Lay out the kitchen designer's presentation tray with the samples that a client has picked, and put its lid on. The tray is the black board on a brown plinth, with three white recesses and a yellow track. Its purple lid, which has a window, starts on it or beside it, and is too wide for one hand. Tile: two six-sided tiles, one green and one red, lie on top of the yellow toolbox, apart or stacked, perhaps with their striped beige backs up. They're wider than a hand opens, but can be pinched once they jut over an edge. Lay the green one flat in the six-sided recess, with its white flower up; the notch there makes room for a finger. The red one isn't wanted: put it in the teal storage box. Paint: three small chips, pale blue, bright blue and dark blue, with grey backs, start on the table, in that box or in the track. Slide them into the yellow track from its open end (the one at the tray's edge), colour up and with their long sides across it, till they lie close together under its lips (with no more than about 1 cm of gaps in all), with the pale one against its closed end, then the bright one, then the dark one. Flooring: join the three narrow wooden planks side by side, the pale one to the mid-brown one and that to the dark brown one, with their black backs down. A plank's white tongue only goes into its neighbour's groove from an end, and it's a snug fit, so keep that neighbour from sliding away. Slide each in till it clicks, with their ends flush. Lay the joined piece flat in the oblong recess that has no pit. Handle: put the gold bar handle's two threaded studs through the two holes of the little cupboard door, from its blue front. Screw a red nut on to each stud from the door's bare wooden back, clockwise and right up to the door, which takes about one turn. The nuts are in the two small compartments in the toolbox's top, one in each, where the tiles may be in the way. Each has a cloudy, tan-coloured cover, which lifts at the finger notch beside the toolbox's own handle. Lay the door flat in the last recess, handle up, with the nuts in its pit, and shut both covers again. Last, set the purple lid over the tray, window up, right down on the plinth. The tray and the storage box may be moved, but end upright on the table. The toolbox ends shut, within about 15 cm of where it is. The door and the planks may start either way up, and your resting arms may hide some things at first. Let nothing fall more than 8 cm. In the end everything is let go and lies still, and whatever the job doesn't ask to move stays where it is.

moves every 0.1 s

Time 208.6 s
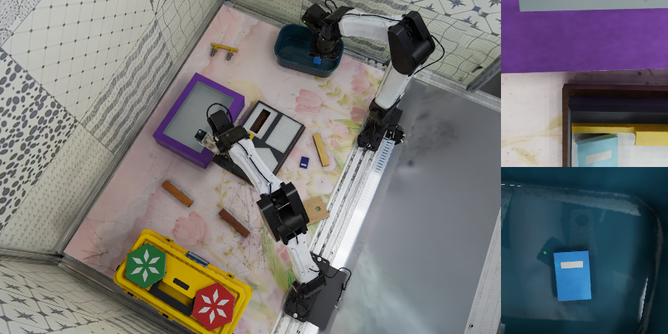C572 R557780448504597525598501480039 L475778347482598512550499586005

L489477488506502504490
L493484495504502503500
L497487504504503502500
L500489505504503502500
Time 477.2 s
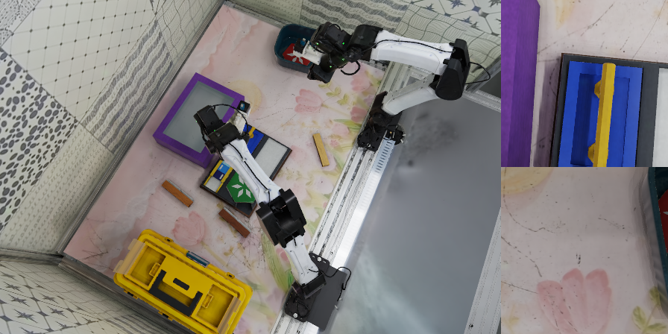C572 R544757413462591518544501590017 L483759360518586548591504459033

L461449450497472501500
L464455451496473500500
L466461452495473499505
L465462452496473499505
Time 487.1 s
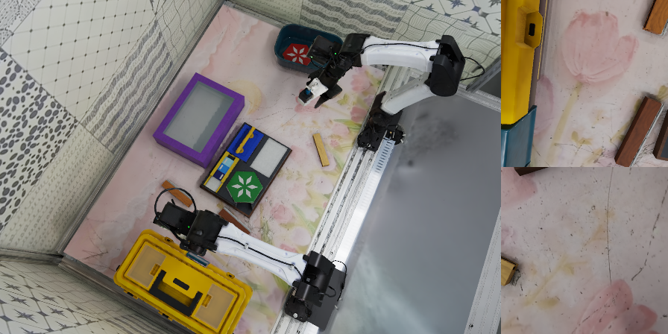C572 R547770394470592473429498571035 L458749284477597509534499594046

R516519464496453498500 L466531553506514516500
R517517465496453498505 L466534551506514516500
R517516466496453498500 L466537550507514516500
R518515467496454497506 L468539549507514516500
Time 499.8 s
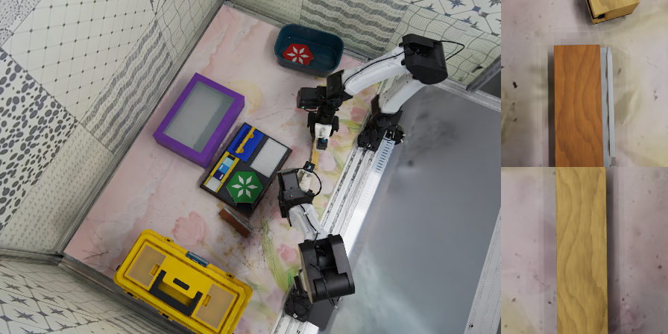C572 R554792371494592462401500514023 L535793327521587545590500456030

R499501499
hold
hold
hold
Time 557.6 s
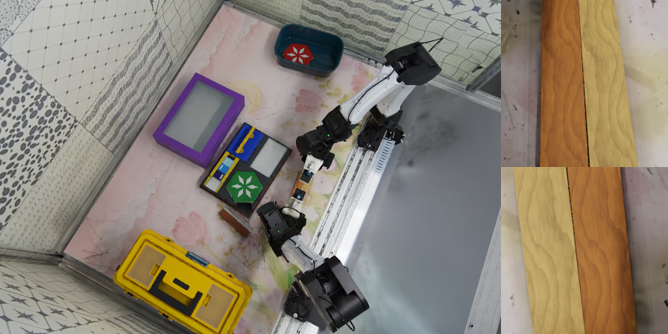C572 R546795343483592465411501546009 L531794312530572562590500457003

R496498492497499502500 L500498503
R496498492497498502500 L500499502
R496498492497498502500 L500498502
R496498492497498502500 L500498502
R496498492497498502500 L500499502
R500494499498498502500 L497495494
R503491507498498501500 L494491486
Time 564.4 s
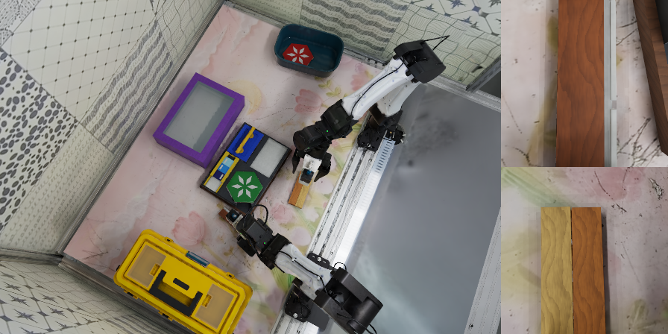C572 R540782335479585452407499538067 L490793291462587532566501575029

R490536480500500500500 L501477499500500500471
R493527490500501499500 L502458499499503499471
R496520495501501498500 L500443502498506500490
R500514498 L504438501496511499490
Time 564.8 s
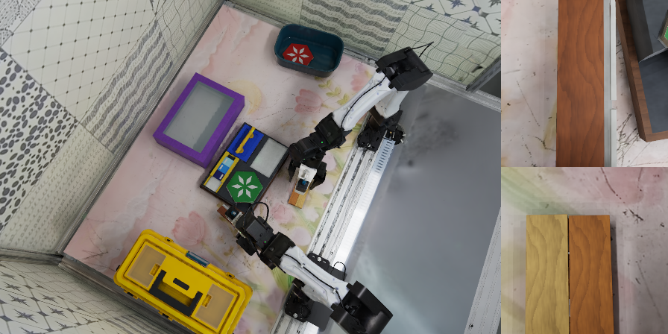C572 R539792331481586453407499537067 L489780292461586534567502574029

R502510499 L511444496494514497490
R502507499 L520461492491521494490
R503506499 L525473490490526493490
R503507499 L528486490490532493490
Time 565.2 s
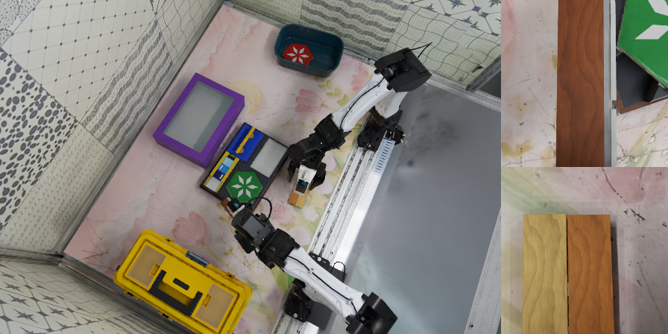C572 R538793331481586453407499537067 L491767291467588535578504563029

R503506500 L529492492491537494490
R502504500 L529496494494541495490
R501502501 L529496496497543496490
L529494497501544497490
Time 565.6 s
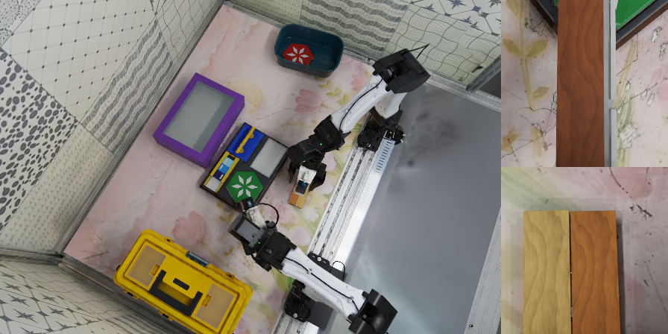C572 R539794331482587454407500537067 L498767288486593535594502533029

L529492499505545498490
L528495500507544498490
L527499500509542498490
L524513501510537498490
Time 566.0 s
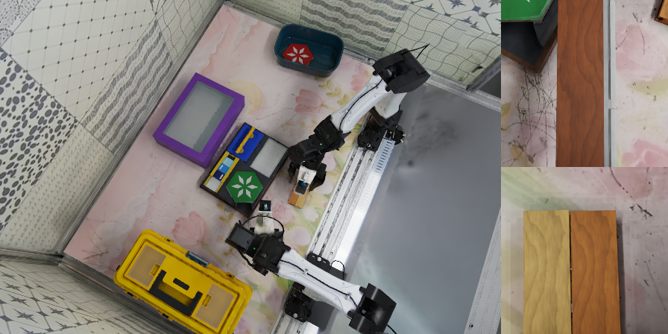C572 R539794331482587454407500537067 L505768287505591541600499490029

L522527502510532499490
L521544502509525498490
L515552504510521500490
L505534506509514502490
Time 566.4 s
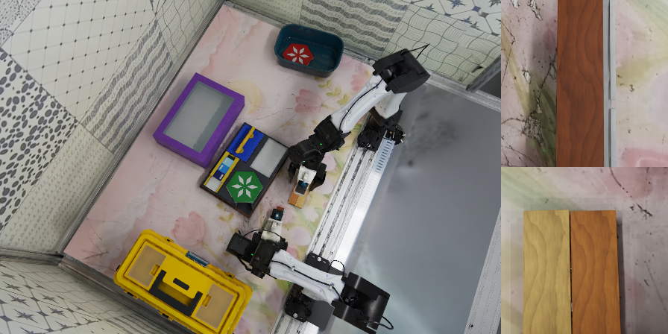C572 R539794331482587454407500537067 L513784285519589542595495468029

L498513509509509504490
L493496511508505505490
L497494509506503502490
L501494506505502500490
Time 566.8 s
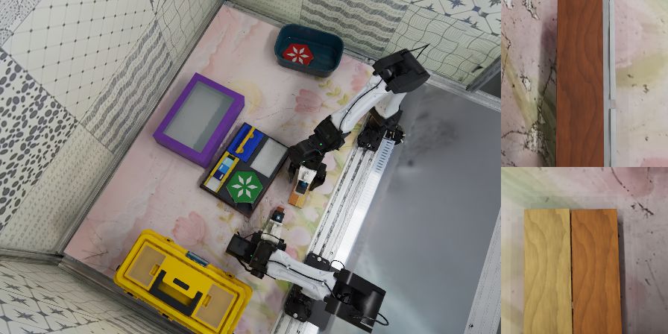C572 R539794331482587454407500537067 L511786286517588544593501463029

L502494505504501499490
L502495504503501498490
L502496502
L501497501
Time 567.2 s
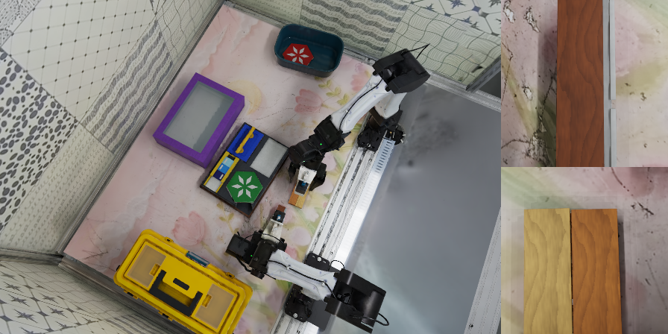C572 R539794331482587454407501537067 L511786287518587547593501462029

L500498500
hold
hold
hold
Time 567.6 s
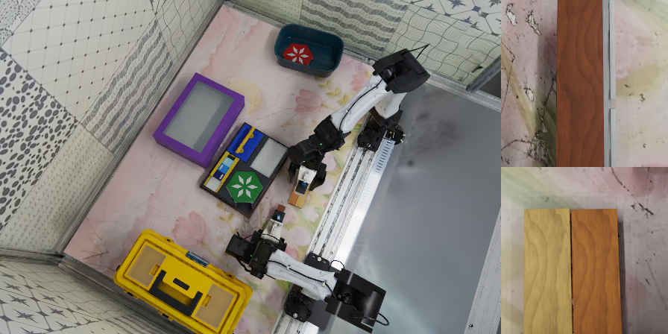C572 R539794331482587454407500537067 L511785288518586547593501462029

hold
hold
hold
hold
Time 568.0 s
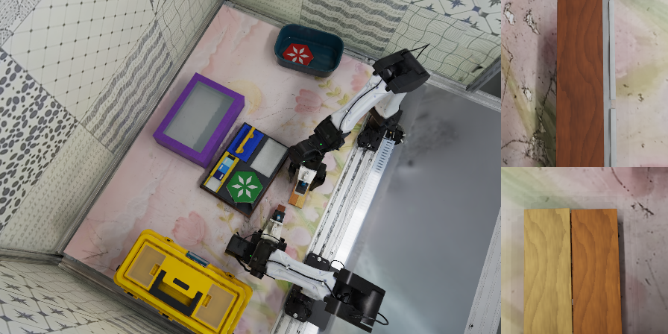C572 R539794331482587454407501537067 L511785287519586547593500462029

R500500500500500500484 L496502504499505501490
R500500500500500500484 L493504508499509501490
R500500500500500500474 L490505511499513502490
R500500500500500500482 L489506512499516503490
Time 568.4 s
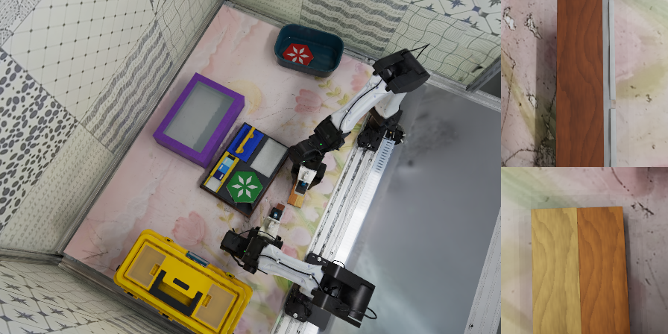C572 R539794331482587454407501537047 L509786290524586545590498455029

R500500499500500500471 L489506512499517504490
R500500499500500500471 L489507512499517505490
R500500500500500500460 L492509509498514505490
R500500500500500500460 L495511507498511504490
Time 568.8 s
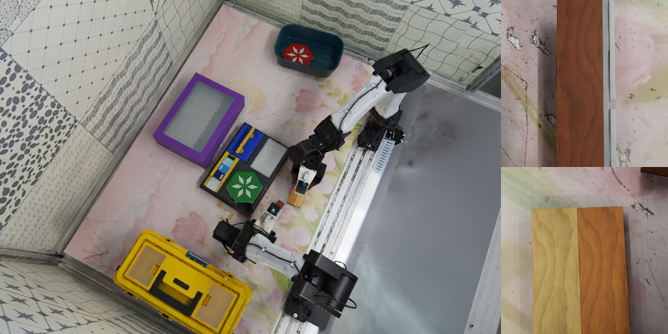C572 R539794331482587454407501537047 L507787294529587541582500443029

R500500500500500500460 L498513504498507503490
L501514502498503503490
L500510501498502503490
L502508499498501502490
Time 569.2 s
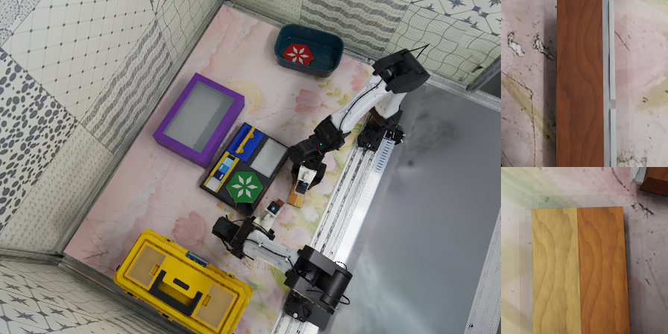C572 R539794331482587454407501537047 L506789296529587540580502440030

L503508496
L504508496497500500490
L505508495497500500490
L505507495497500500490
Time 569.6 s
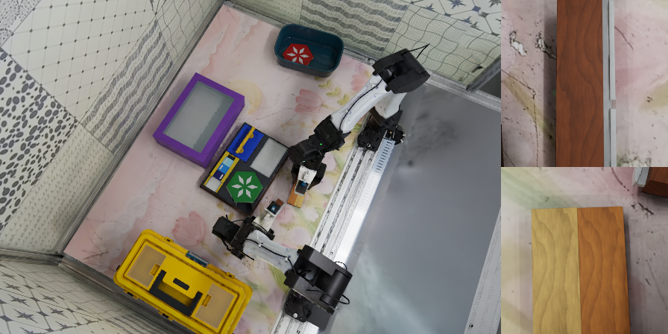C572 R539794331482587454407501537047 L506790296528587540580502439030

L505506495497500500490
L503504497
L501502499
hold
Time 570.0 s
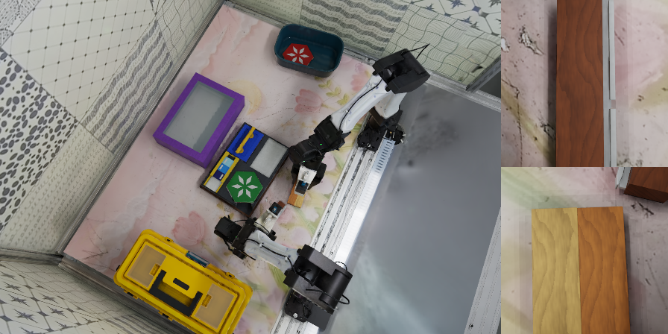C572 R539794331482587454407501537047 L507791295528588538579501439030

hold
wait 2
L500501500
L501502500500500499490
L501504500499500498490
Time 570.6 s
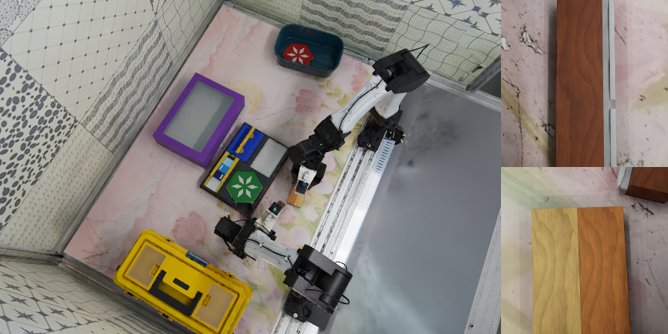C572 R539794331482587454407501537047 L507792295528588538580501440030

L501505500
L501506500
L500506500499501498490
L500500500500500500490
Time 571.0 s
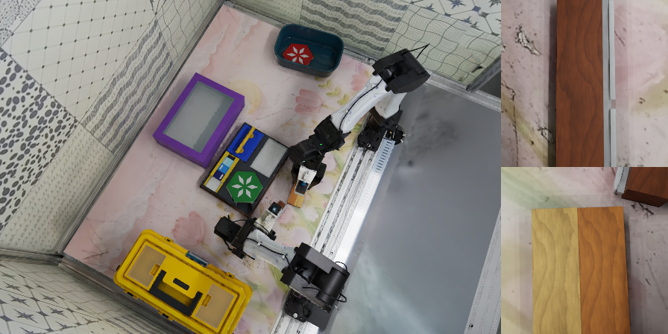C572 R539794331482587454407501537047 L507793295530587538580499440030

L500500500
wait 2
L499500501500501502490
L499500503501502502490
L499500505501502503490
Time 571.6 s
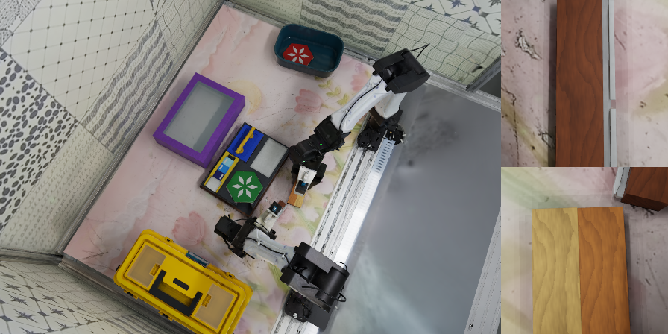C572 R539794331482587454407501537047 L507793296530587538579500439030

L499500505501503503490
L499500504501502502490
L499500502
hold
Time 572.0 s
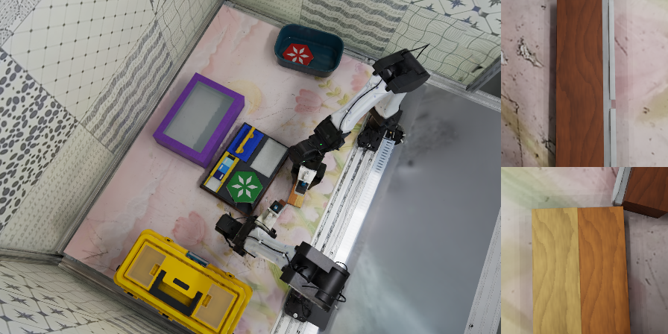C572 R539794331482587454407501537047 L507793297529588538578501438030

hold
L499500503501501502490
L499500504501502502490
L499500506502503503490
L499500506502503503490
L499500506502503503490
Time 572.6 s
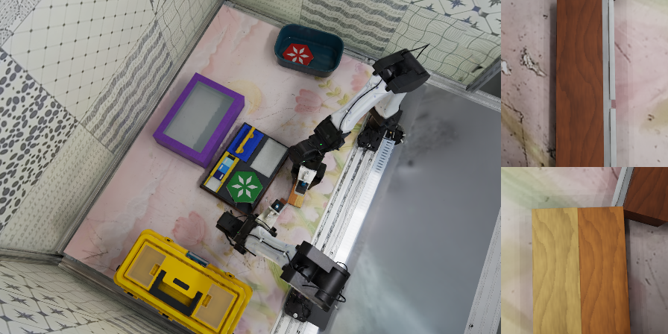C572 R539794331482587454407501537047 L508793298529588539576503436030

L499500506502503503490
L499500504501502502490
L499500503
L499500502
L499500502
L499500502
L499500502
L500500500500500500490
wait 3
L503500498500496499490
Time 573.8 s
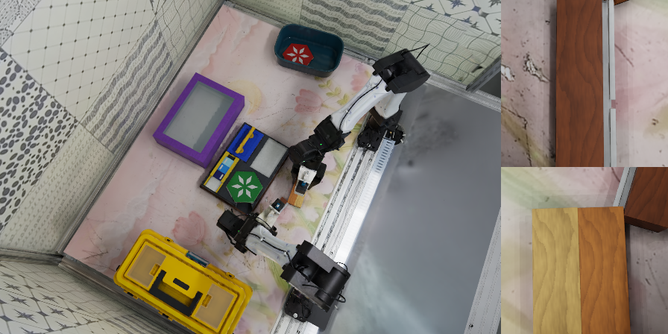C572 R539794331482587454407501537047 L508793299528588539576505435030

L506501497500492499490
L508502496500489498490
L509502495500487497490
L510503496500487496490
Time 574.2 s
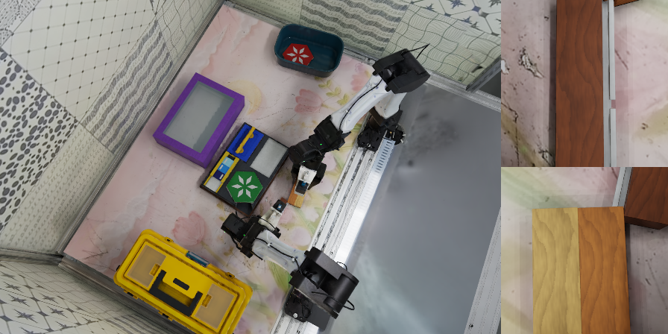C572 R539794331482587454407501537047 L509792297524588542582505443030

L510503496501486496490
L511503497501486496490
L511503498501486496490
L511503502501487496490
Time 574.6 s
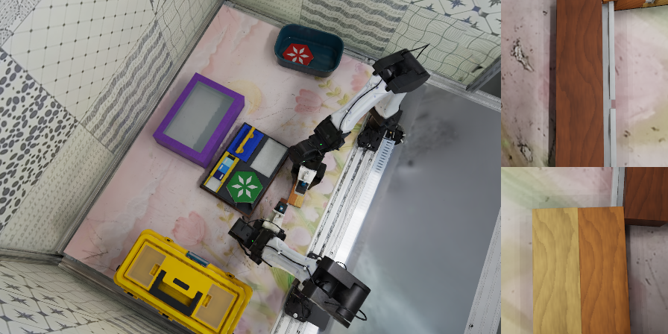C572 R539794331482587454407501537047 L512793296520587545589504454030

L512503505501488496490
L510502509501491497490
L508502512500494498490
L505502509500496497490
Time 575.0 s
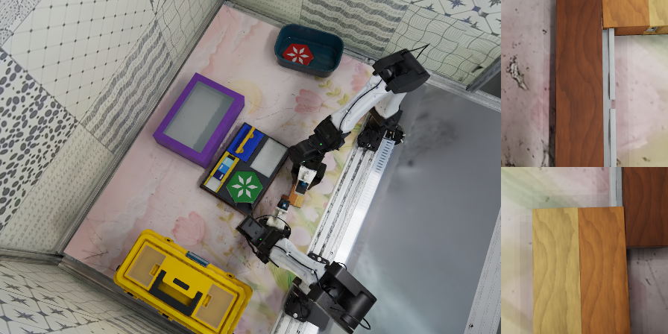C572 R539794331482587454407501537047 L515793298517587547592503461029

L503502504500497497490
L502502501500498498490
L502502500
L501502500
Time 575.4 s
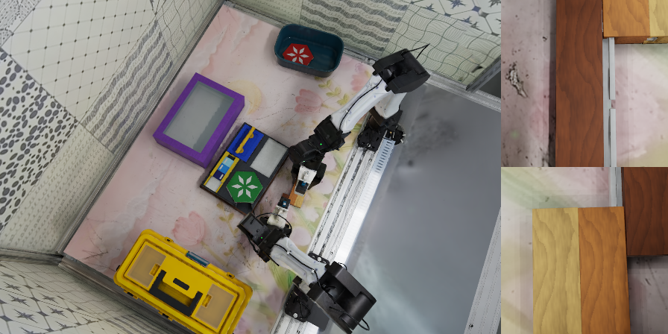C572 R539794331482587454407500537047 L516793299517587547592502462029

L501502500
L501502500
L501502500
L501502500
L501502500
L501502500
L501502500
L501502500
R500500500500500500505 L501502500500499499514
L501502500
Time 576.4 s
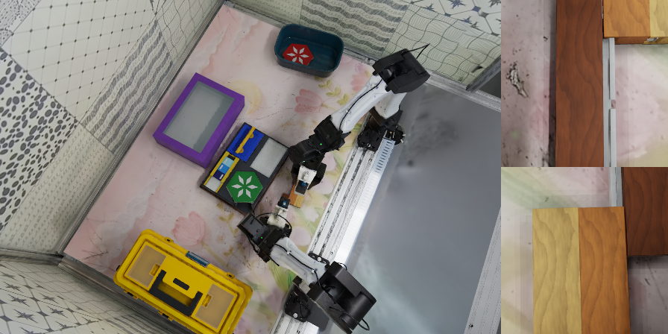C572 R539794331482587454407500537047 L516794299518587547593502462036

L501502500
L499499501501500500488
L500499501501500500487
L500499500501501500493
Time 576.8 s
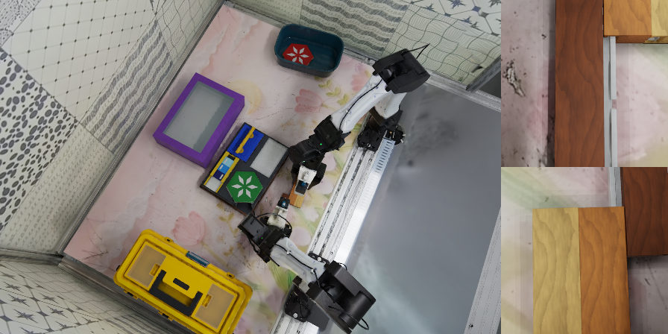C572 R539794331482587454407500537047 L516794299517587547593501463030

hold
hold
hold
R500500500500500500516 L501499501500501499514
R500500500500500500516 L501499501500501499514
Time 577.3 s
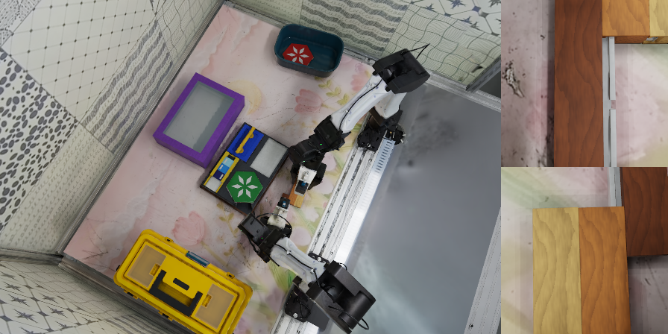C572 R539794331482587454407500537051 L516794299518586547593501463036

R500500500500500500510 L501499501500500499508
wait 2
L498499500
R500487500 L498486500
R501476500 L499474500
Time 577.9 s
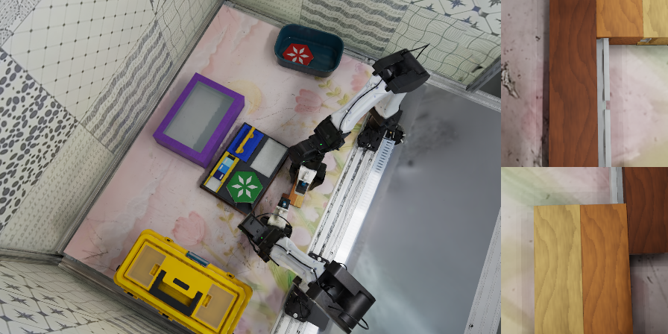C572 R540794331483588455407502537061 L517793299519586547593500462044

R499472509496500502500 L497472492498500502500
R494469515491500506500 L496478482496499503500
R493476526485499508500 L498492470492499502500
R498488534483497508500 L498500463489499503500
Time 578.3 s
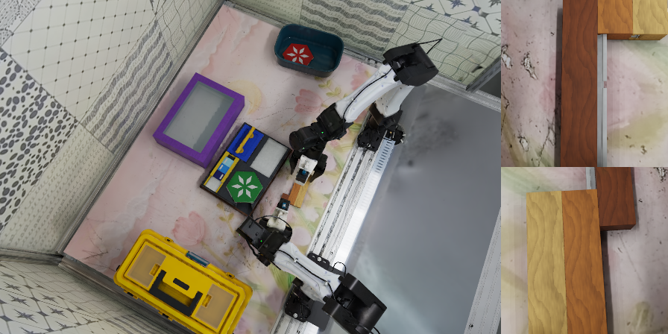C572 R539789339480584450409502541061 L515786295516587546593501464044

R500493530483495508495 L499502473491501503475
R497489522483493511495 L499501484494502503475
R494484507486492512476 L500501491496502502486
R495483497490493511478 L498500495498501502500
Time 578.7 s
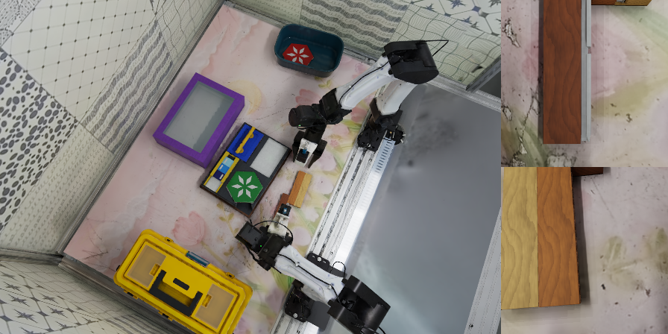C572 R540791349477577440409505541042 L516787290517590541593500463019

R495483492493494509489 L497500496
R496485492495495507500 L496500497
R497487494496496505500 L497499498
R497488495497497505500 L498499499
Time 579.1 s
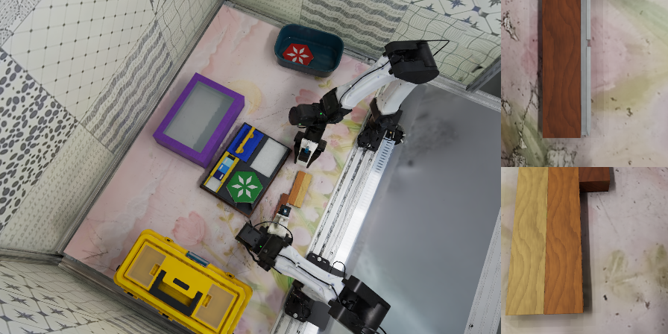C572 R539790348477574437407503537036 L515787289516590540593500463019

R496490496498498504479
R497493498498499503479
R498497499499500501489
R498498500
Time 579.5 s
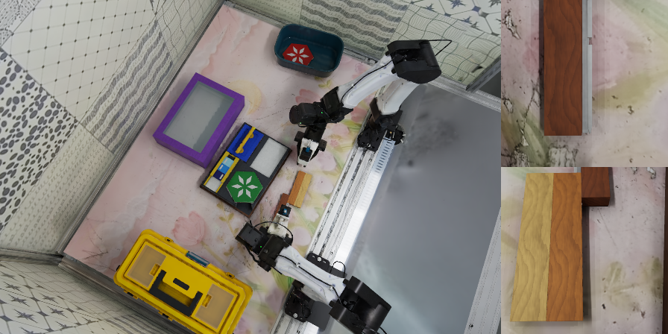C572 R539788347476572435407501536016 L515787289515590540593501463019

R498499500
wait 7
R498507499 L499508503
R498516497 L499515505
R499521497 L500520505
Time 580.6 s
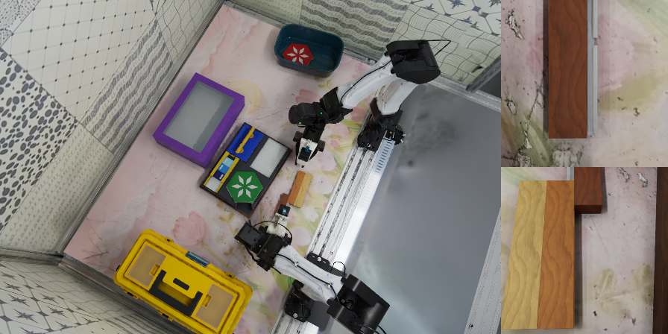C572 R537788346474571434407499536016 L514788290515590540593501463019

R503526499 L502523502
R507522501501500497500 L503516501
R507516502501500497500 L503511500
R507512502501500497500 L502506501
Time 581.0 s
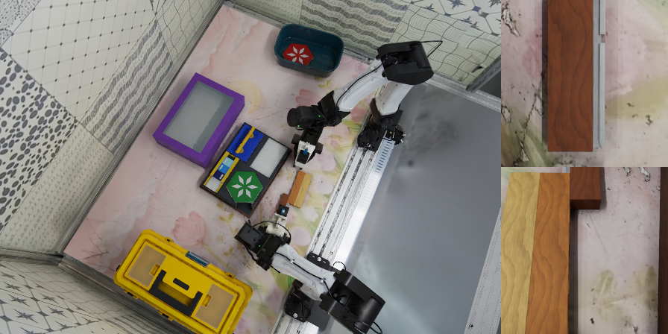C572 R536791345473570434407498536016 L514791290514590541593502463019

R508512502502500496500 L504506499
R509513502502500496500 L505507498
R509513502502500496500 L506507498
R509512502502500496500 L506506498
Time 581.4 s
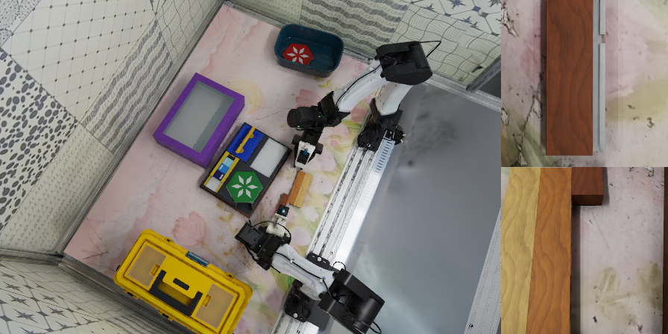C572 R537792346474571434407499536016 L514792290515590540593501463019

R507508502501500497500 L503503499
R503504501 L501501499
R501502501
hold
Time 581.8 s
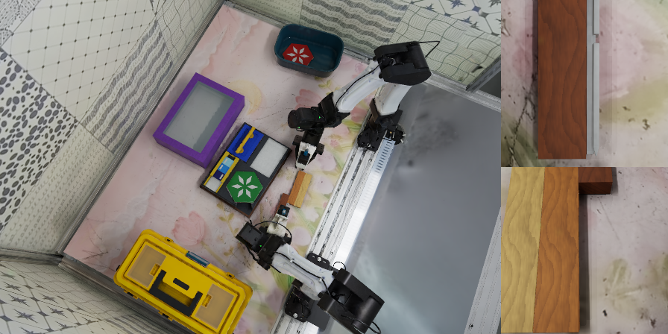C572 R538794346476572435407501536016 L515793290515590540593501463019

hold
L503501506
L505501512
L507501517
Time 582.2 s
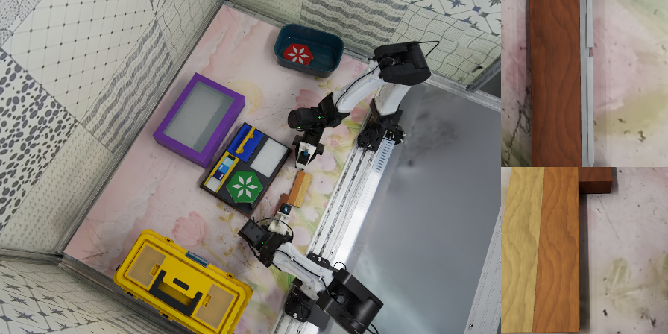C572 R538794346476572435407501536016 L517793292516590539592500462019

L505500519
L504499520500497501500
L503499521501496501500
L501497523501496501500
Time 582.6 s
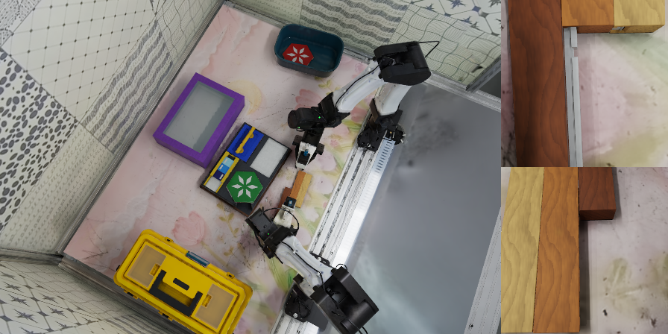C572 R538794346476572435407501536016 L520794296517591538592499461019

L500497524502496502500
L500497525501497502500
L501497525501497502500
L501497525501497501500
